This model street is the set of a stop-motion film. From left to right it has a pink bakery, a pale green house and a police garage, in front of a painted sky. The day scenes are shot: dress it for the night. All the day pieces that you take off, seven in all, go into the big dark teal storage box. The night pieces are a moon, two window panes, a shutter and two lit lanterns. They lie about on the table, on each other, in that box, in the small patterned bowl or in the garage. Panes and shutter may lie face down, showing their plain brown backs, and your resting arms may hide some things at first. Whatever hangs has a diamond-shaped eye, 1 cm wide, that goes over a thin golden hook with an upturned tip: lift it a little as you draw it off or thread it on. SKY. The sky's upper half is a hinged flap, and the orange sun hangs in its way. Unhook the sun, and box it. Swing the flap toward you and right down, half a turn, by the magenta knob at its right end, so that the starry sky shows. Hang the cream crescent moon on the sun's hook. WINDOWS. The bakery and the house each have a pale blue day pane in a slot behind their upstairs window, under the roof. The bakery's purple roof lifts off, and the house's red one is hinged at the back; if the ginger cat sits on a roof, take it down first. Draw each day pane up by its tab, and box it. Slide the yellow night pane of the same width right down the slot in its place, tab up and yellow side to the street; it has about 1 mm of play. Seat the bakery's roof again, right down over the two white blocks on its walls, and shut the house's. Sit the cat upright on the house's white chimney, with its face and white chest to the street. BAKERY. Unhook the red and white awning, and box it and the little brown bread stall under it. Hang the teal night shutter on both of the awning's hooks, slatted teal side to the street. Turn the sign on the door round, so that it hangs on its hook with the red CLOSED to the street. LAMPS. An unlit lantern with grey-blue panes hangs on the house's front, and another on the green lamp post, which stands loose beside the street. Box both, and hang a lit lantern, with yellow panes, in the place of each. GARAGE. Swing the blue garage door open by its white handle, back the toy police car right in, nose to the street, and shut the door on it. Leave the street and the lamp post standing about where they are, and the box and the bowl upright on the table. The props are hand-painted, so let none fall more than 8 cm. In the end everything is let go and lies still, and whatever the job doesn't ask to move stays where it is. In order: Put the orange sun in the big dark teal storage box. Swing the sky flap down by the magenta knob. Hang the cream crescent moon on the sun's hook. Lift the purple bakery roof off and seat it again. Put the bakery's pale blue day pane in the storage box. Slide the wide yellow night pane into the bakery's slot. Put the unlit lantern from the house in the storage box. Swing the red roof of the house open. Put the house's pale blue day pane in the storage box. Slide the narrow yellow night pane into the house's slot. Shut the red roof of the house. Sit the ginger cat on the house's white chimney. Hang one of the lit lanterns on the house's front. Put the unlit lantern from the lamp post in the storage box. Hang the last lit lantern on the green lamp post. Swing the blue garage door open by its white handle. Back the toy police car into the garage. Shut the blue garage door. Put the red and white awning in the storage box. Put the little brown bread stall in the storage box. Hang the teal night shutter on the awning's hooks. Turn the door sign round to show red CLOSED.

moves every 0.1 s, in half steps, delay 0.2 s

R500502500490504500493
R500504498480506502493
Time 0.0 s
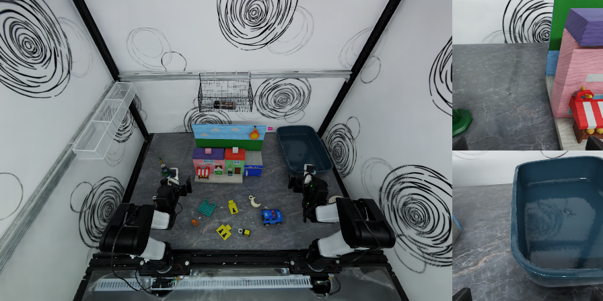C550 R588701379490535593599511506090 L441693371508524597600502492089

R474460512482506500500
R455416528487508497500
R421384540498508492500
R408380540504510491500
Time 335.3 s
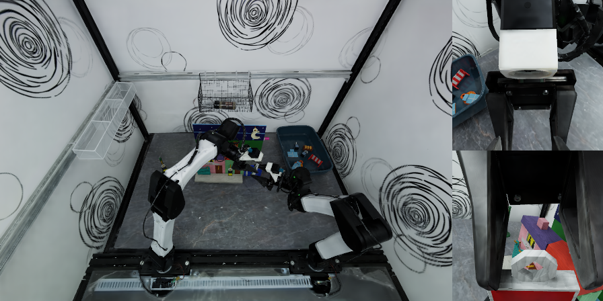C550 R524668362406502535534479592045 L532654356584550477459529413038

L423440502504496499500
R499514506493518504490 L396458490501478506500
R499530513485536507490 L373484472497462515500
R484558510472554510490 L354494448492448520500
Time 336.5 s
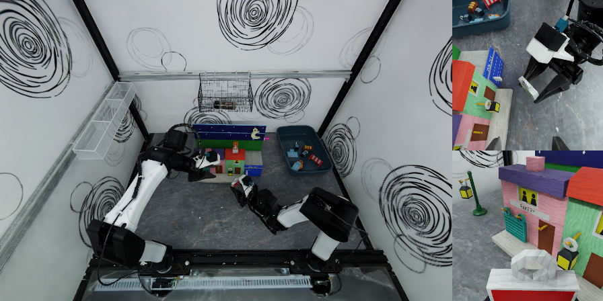C550 R502696360437524574577506564045 L487651349576563516506519402038

R461570568506610490490 L494498489496494499500
R464562563509590492490 L496498489
R471556555509570494490 L496496489
R500542559507548494490 L496496489
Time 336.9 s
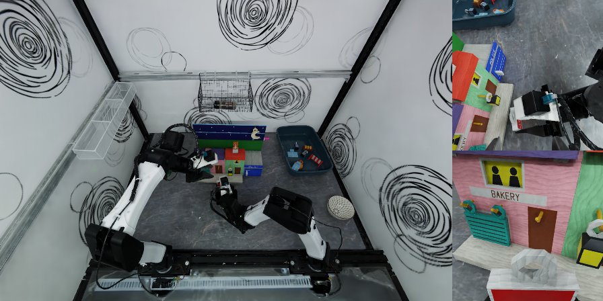C550 R486707372478525594598504522045 L486651349575563517509517402038

R518532566505534497490 L496496489
R530524555503524497490 L496496491
R530518545504520499490 L497498495
R522516524503514497490
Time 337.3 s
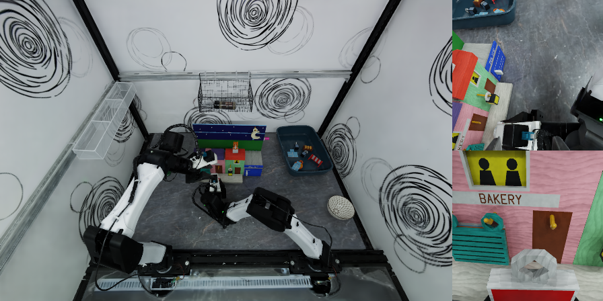C550 R485709380491522597600504508045 L486651347575563518510517402038

R515518511502510498490
R510518506502508498490
R510518506502506498490
R509518504502506498490
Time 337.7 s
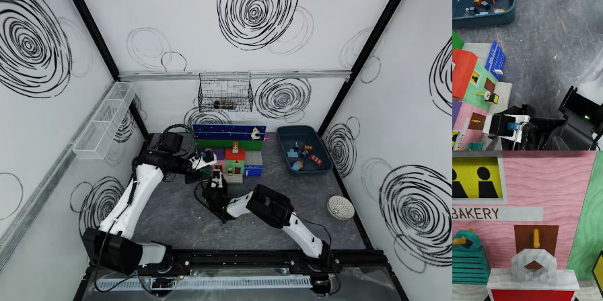C550 R487709382494522597600504506045 L485651347575563518510516402038

R509518504502506498490
R509516504502506498490
R505508503
R502498502
R500494502
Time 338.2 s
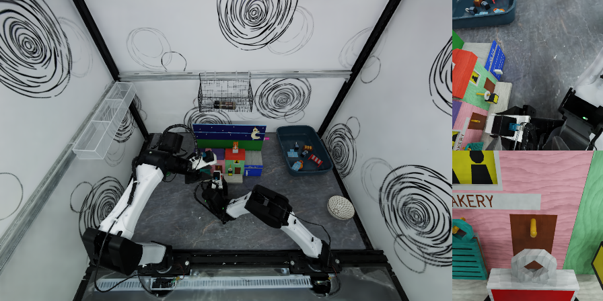C550 R488712382496522597600502504045 L485651347575563518510516402038

R500496502
hold
hold
hold
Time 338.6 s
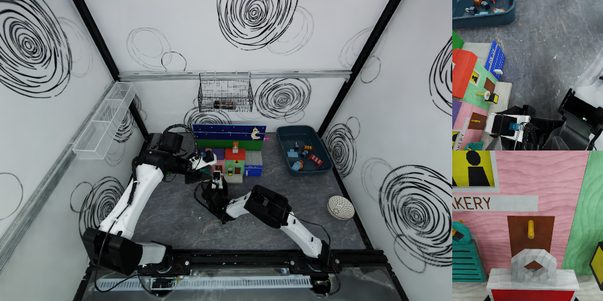C550 R488712382496521598600503503045 L485651347575563518510516402038

R499500513
R497500525
R498502531
R502506530
R502510518
R495510507498494498490
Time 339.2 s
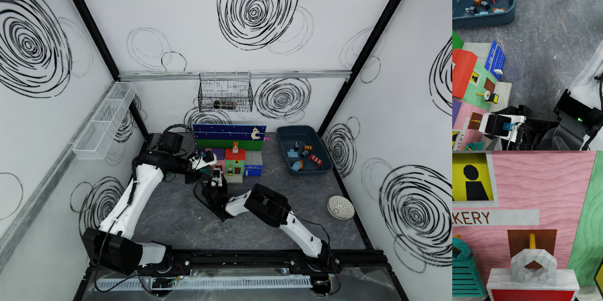C550 R488710386498520598600504501045 L485651347575563518510516402038

R492510502498494498490
R492510500498494500490
R492510500498494500490
R492508500498494500490
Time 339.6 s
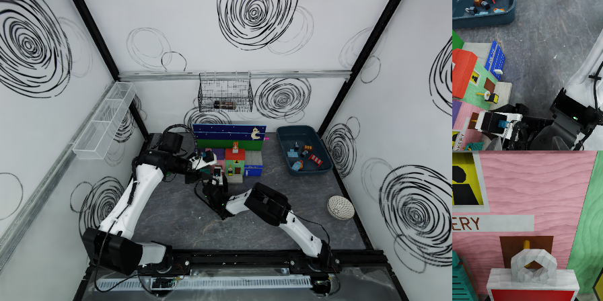C550 R488711387499520598600503501045 L485651347575563518510516402038

R494508501
R496504501
hold
hold
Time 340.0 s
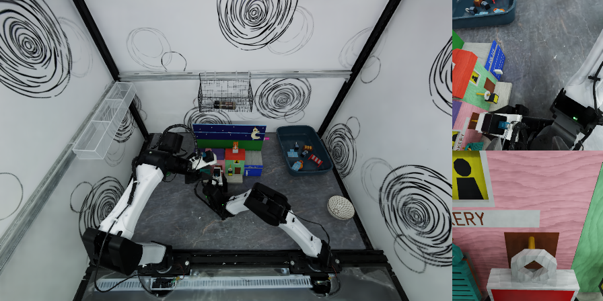C550 R487711387496521598600504503045 L485651347575563518510516402038

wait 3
R503502505
R504502509
R503502512
R501500512
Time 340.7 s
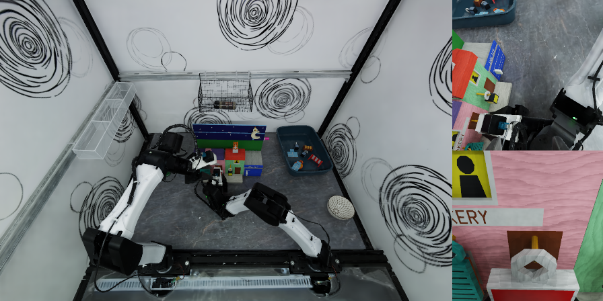C550 R488712388496521598600503503045 L485651347575563518510516402038

R497496507
R495496503
R494496501
R496496501
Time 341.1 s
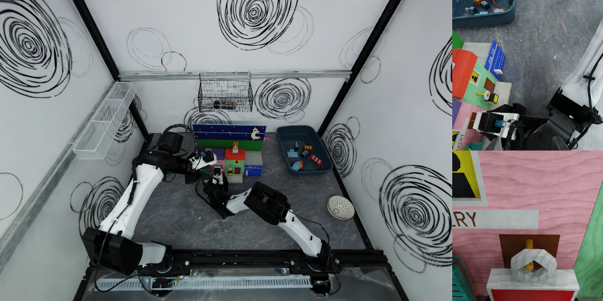C550 R488712389496521598600503503045 L485651347575563518510516402038

R496496501
hold
R499502504
R500504508
R500508510
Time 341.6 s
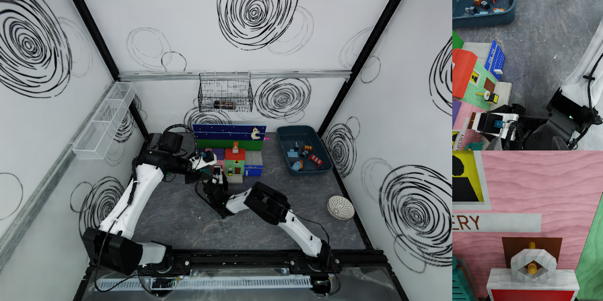C550 R487712389496521598600504503045 L485651347575563518510516402038

R501508512
R501508512
R500508508
R501506504
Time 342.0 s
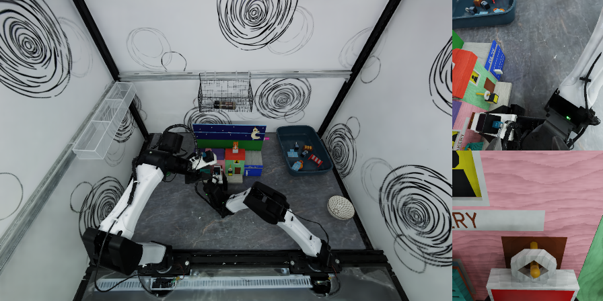C550 R487713391496521598600503503045 L485651347575563518510516402038

hold
hold
hold
R500500502500500500516 L479498507501482504540
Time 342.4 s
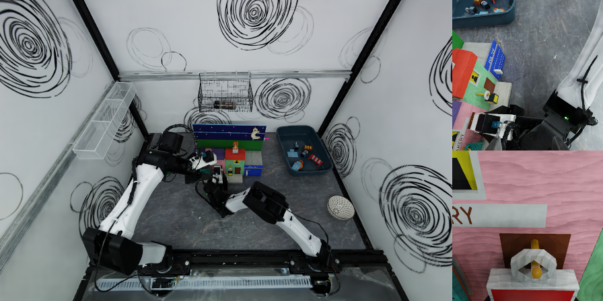C550 R487714391496521598600503503045 L485651347575563518510516402038

R500500502500500500516 L456496514502464508540
R503492477500502498515 L417502516498432511533
R506484452 L391502515498410511512
R511482428497500497500 L372504515497394507506
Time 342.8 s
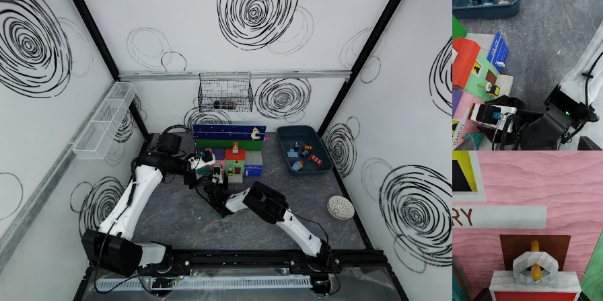C550 R487714391496521598600503504060 L480653348570566526522514403082

R514472413497500497500 L365506519496386501500
R543438425497490503529 L363508521499384494500
R578418444493482508529 L361508522504382491500
R620412450489476506516 L365504519511384485500
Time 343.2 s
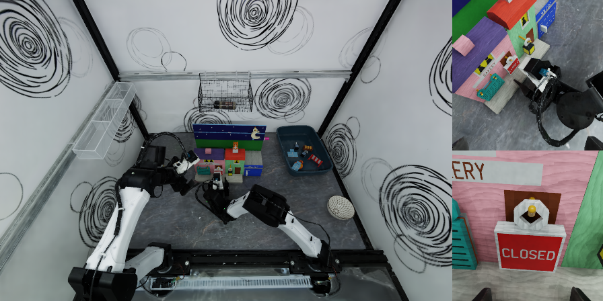C550 R489716379493525597600498508073 L461656349546570554567512426088

R635410455487474507500 L366500516517386484500
R647434442479472496500 L379494516523398483500
R651458431472472485500 L390490513525408482500
R653476424465474481500 L415494512520428488500
